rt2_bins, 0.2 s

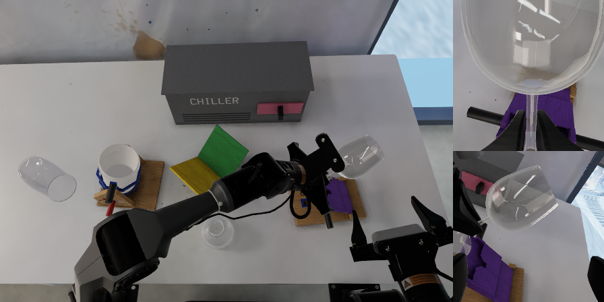R 162 -291 272, 93 3 -37, 15 -94 31, 99. L 264 -212 189, 26 -65 -71, -94 -35 -2, 8. Camera 6 -18 852, 44 4 -90, 1 -100 -4

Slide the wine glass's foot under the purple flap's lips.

0 109 136 114 158 143 127 0 123 124 115 130 120 120 255
